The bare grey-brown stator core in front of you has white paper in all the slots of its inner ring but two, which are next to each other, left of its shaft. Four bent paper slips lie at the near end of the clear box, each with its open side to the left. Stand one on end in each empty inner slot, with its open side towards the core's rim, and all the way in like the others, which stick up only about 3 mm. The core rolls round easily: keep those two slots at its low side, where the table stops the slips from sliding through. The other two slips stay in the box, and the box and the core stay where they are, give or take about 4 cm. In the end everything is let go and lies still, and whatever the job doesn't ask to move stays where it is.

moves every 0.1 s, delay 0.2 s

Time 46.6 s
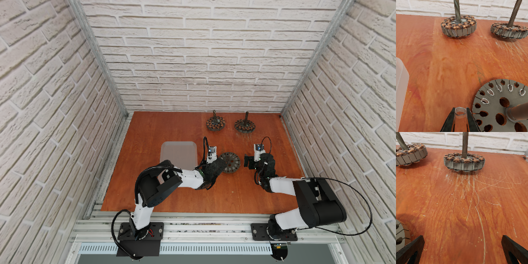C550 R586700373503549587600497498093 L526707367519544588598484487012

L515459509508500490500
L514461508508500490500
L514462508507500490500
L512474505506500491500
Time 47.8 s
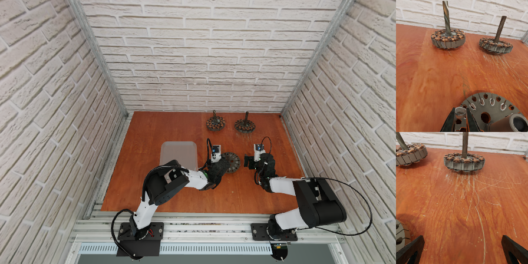C550 R586700373503549587600497498093 L534705370523533592596476485012

L499517495
L499516495
L500518494
L499517494
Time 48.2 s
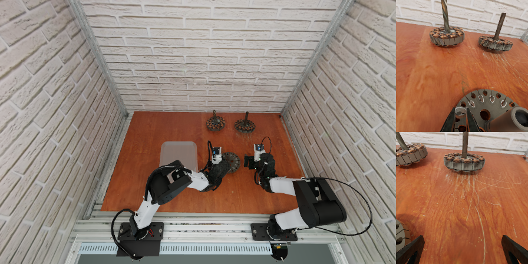C550 R586700373503549587600497498093 L535707370523532592596476484012

L499516494
L499515495
L499514496
L498514496
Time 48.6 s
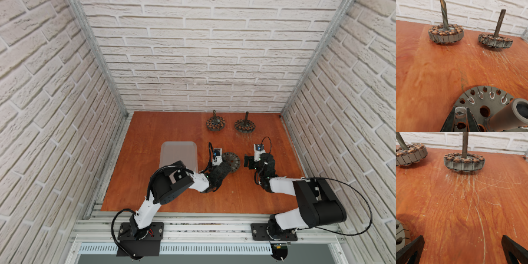C550 R586700373503549587600497498093 L535709369524532592596476484012

L498511497
L498509497
L498509497
L498510497
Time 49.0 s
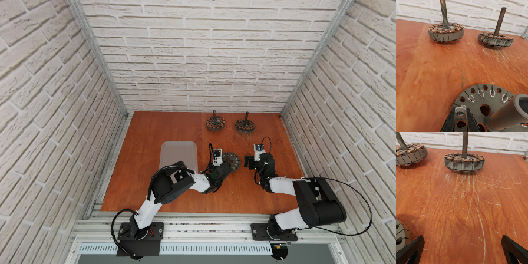C550 R586700373503549587600497498093 L536710369523532592596476484012

L497509497
L497508497
L498505498
hold
hold
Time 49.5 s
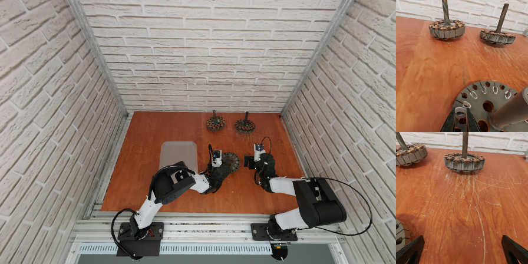C550 R586700373503549587600497498093 L535712368523534591596477484012

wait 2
L501503499
L503505498
L504507498
L504508498500500499500
L503504499
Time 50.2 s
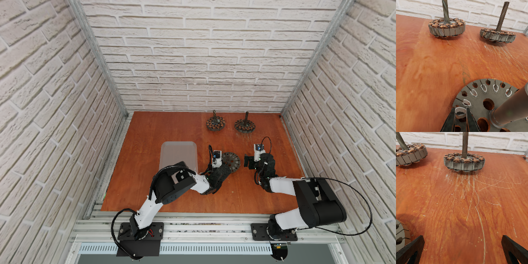C550 R586700373503549587600497498093 L535714367523534591596477484012

L503501500
L502499501
L502499502
L501499502
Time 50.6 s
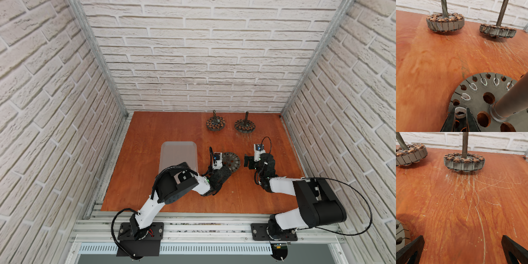C550 R586700373503549587600497498093 L536716366524535591596476484012

L501498502
L501498502
L501498502
L501499502
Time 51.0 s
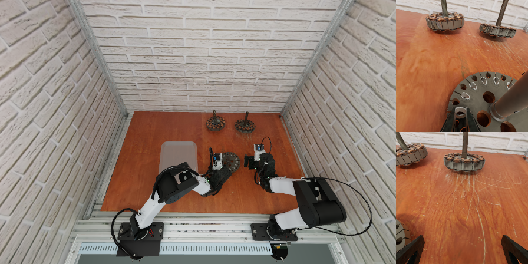C550 R586700373503549587600497498093 L536717366524534591596476484012

L502499502
L502499502
L502500501
L502500501
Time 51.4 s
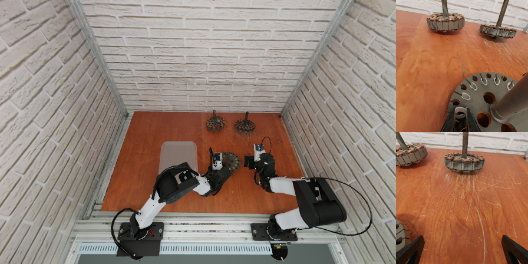C550 R586700373503549587600497498093 L536717366524534591596476484012

L502501501
L503502501
L502503501
L502503500
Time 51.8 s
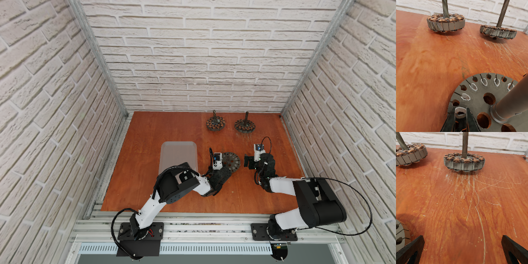C550 R586700373503549587600497498093 L536717367523533591596475485012

L501502500
hold
hold
hold
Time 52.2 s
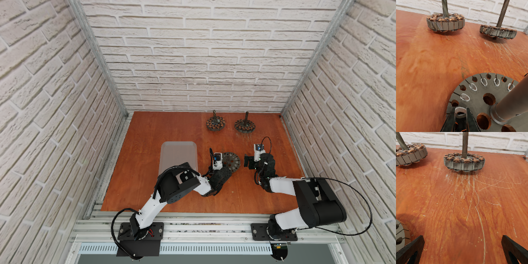C550 R586700373503549587600497498093 L537717367523533591596475485012

hold
L501502500
L501503500
L501503500
hold
L500501500500501499514
L500500499500501499512
L500500500500500499507
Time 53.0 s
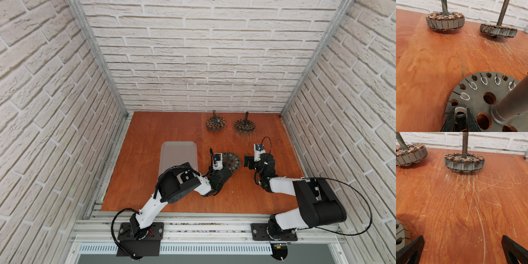C550 R586700373503549587600497498093 L537718367523533591596476485014

hold
hold
hold
L497499498498501502500
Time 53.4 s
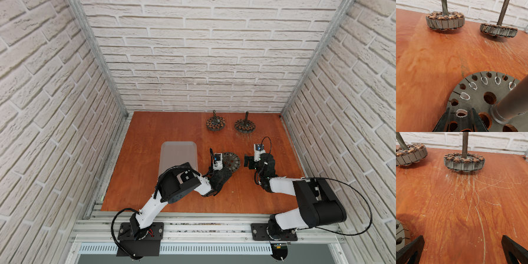C550 R586700373503549587600497498093 L537718367523533591596475485024

L494500496496501504500
L489494494493501505500
L484486492491501506500
L477481488487501506500
L474476486485501505500
L468479485481500506500
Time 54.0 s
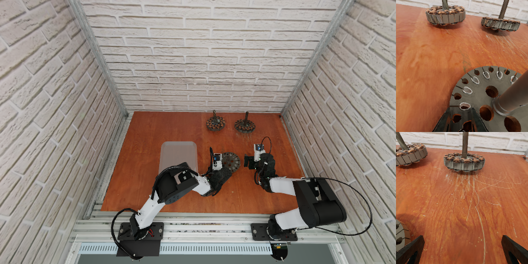C550 R586700373503549587600497498093 L535718364524540589596478484024

L463486482478500507500
L460491479474501508500
L459493476472501509500
L459493475470501508500
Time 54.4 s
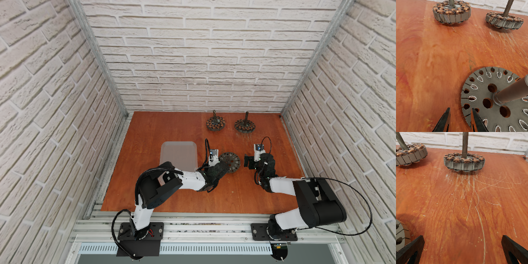C550 R586700373503549587600497498093 L528708360523553581597478487024

L461490475470501507500
L462488475470500506500
L462489474470501506500
L461491473470501506500
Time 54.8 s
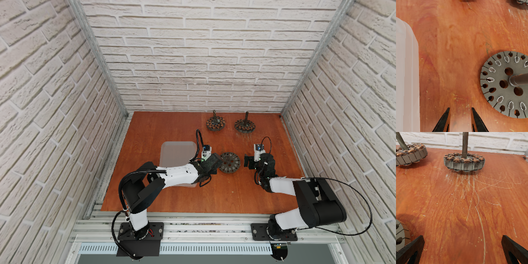C550 R586700373503549587600497498093 L517704355519574564598481492024

L461492471470501506500
L461493471470502506500
L462492470470502506500
L462493471471503506500
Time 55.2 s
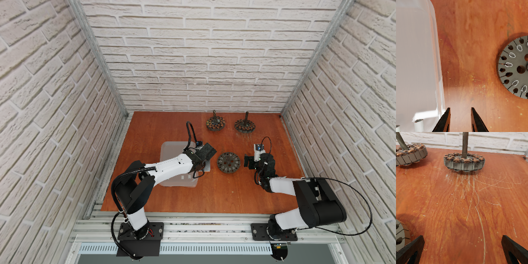C550 R586700373503549587600497498093 L507700351515589542599484499024

L462496470470504506500
L462502470469504507500
L462507470468504507500
L464511469468504507500
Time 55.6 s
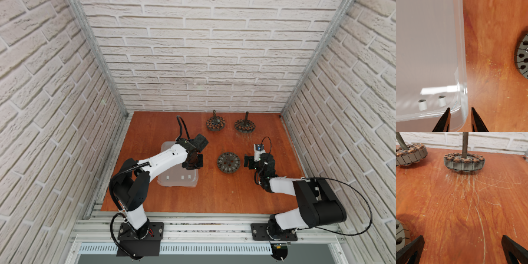C550 R586700373503549587600497498093 L498696347512597520599487503024

L465511469468503507500
L469511471469503507500
L473510474471502506500
L479507475475502505500
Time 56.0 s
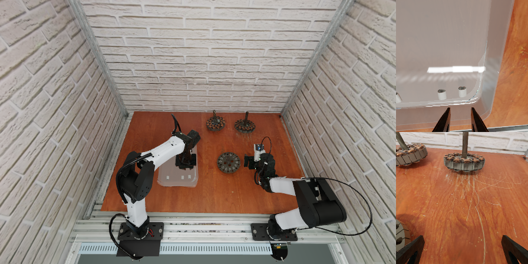C550 R586700373503549587600497498093 L489699345507600495600493506024

L484504479480502504500
L489501483484502503500
L491500487486501503500
L491500488487500503500
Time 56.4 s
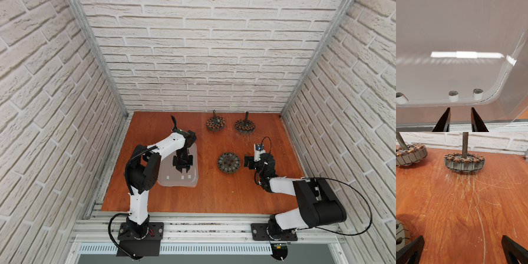C550 R586700373503549587600497498093 L485703344504597477600498506024

L491500488487500503500
L490500486488500504500
L490500484488500504500
L490498483489500503500
